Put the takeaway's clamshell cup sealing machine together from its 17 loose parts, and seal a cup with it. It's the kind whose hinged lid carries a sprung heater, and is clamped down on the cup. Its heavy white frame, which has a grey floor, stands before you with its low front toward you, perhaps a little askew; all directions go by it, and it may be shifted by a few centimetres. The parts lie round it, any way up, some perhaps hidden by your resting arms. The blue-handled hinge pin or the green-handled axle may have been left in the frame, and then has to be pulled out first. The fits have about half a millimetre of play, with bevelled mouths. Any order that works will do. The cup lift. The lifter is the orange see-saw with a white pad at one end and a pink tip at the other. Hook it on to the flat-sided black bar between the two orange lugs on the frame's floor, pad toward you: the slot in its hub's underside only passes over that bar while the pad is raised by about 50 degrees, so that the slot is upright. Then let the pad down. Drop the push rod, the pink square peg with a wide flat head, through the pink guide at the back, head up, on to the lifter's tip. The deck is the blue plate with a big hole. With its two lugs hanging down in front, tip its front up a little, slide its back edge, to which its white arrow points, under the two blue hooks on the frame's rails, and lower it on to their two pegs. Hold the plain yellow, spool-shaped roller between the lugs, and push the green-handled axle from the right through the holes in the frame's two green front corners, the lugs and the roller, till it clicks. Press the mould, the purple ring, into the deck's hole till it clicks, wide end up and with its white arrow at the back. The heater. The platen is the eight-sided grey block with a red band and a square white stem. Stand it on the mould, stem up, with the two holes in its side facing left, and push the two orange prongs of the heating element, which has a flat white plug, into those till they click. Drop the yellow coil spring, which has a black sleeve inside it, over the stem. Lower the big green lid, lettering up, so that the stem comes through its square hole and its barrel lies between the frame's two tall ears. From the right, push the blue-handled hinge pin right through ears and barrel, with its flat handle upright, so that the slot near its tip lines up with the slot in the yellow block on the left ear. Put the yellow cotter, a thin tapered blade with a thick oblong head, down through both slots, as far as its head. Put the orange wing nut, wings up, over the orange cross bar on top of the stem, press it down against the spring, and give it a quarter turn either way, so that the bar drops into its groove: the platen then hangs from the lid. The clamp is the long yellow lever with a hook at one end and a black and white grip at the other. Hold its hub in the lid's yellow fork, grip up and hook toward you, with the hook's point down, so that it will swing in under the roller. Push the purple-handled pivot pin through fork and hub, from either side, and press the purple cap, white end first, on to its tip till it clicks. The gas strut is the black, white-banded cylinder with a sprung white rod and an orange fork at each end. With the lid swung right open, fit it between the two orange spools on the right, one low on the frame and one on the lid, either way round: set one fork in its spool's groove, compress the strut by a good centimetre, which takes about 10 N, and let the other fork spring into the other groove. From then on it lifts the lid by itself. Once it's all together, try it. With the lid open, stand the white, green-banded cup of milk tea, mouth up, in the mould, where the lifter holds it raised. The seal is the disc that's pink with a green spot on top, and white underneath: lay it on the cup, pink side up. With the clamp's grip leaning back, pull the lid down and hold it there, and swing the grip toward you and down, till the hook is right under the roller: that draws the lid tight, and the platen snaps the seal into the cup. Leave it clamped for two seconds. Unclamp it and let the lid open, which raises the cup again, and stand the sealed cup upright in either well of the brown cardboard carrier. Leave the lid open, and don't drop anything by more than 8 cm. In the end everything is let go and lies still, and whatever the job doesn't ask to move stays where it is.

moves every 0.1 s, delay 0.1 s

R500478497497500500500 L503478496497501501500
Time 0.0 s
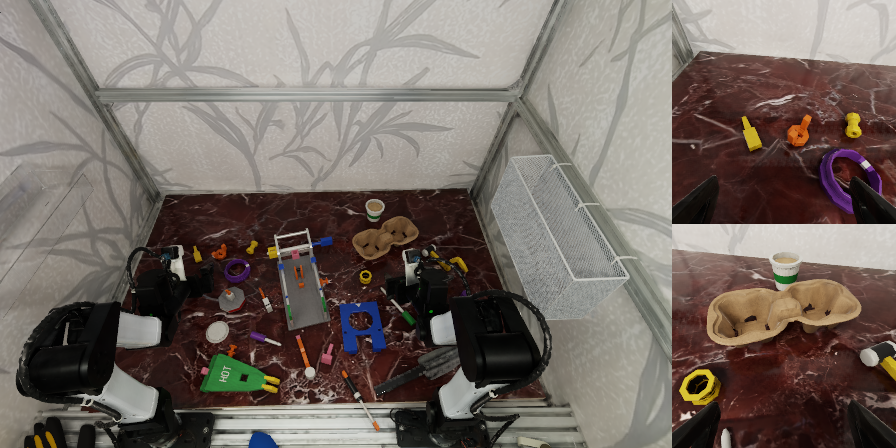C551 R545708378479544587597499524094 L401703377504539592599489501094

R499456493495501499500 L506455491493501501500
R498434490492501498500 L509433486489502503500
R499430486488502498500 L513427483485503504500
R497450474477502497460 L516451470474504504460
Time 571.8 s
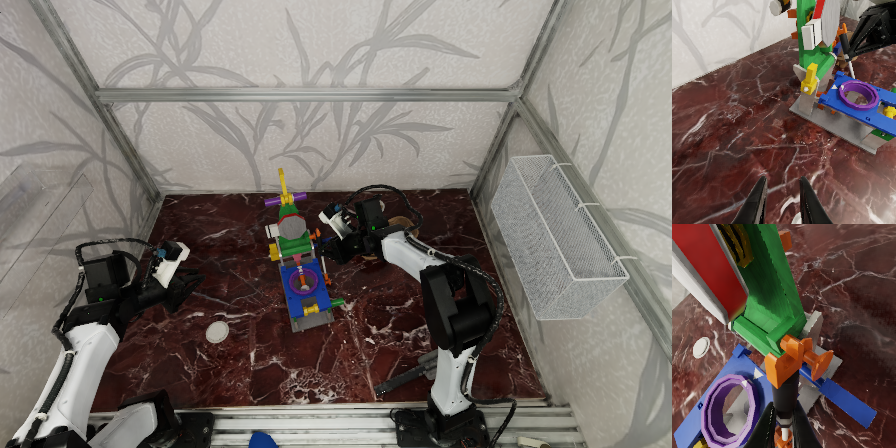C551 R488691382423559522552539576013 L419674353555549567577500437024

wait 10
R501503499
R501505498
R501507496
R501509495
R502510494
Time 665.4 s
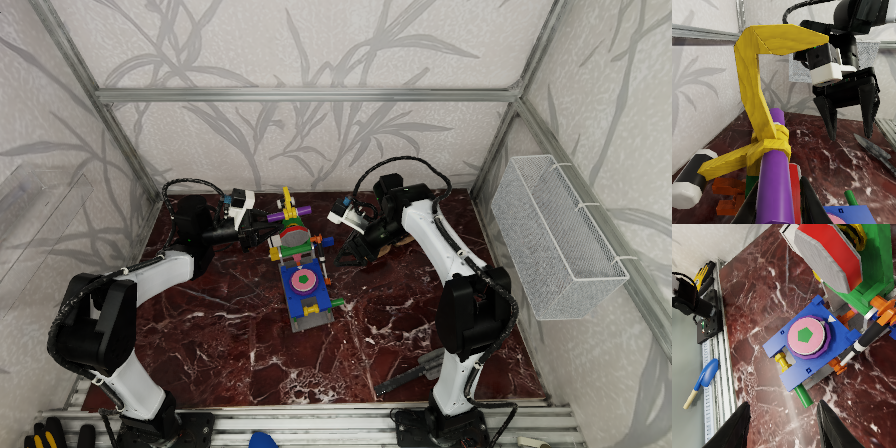C551 R500669361426566488527545585050 L467657380597503525525497403024

L490489536486495493500
L491490532488496493500
L491489532489496494500
L493488525495496495500
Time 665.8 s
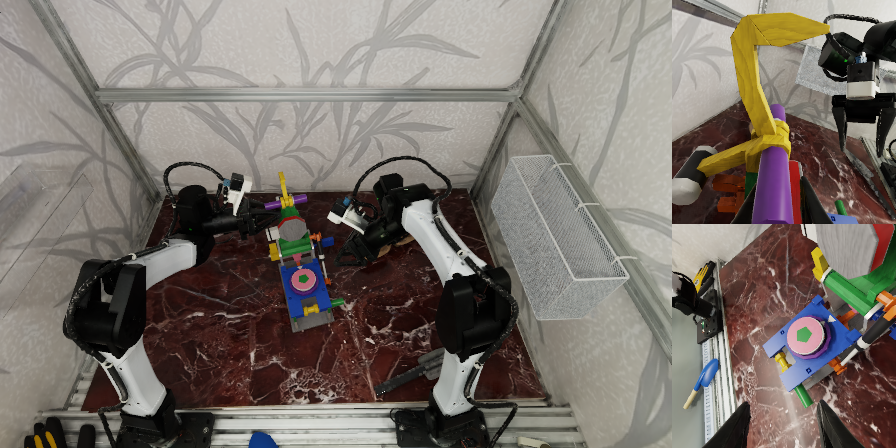C551 R500669361426566488527545585050 L464659389597503526525471408024

L495485517501496497500
L496484512506496498515
L496483513509495499515
L496483514510495499508
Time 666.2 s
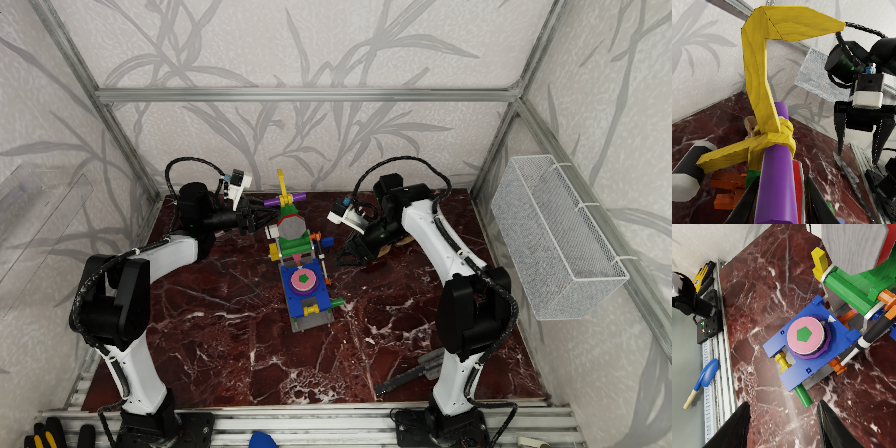C551 R500669361426566488527545585050 L463660391597503524523458412034

L495483514511494499500
L488486511510494499500
L482491507508495500500
L480495503505496500500
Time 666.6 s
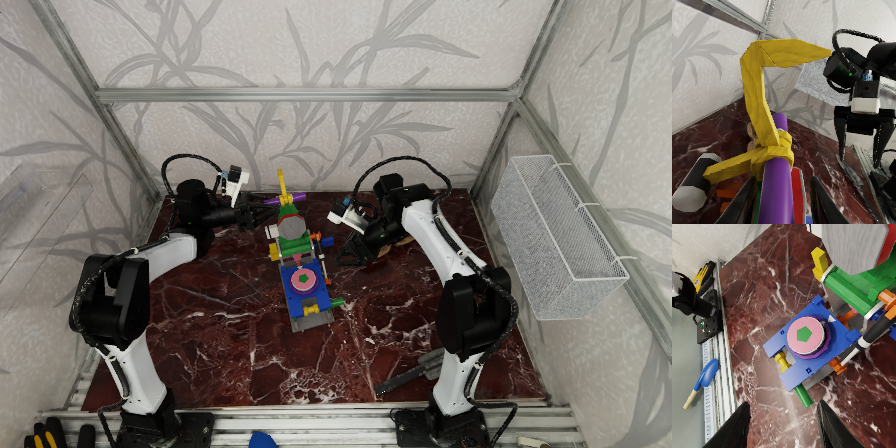C551 R500669361426566488527545585050 L462657393597502526524462411038

L486496500504498500500
L491496495504499500500
L493497492504500500500
L491497491504500500500
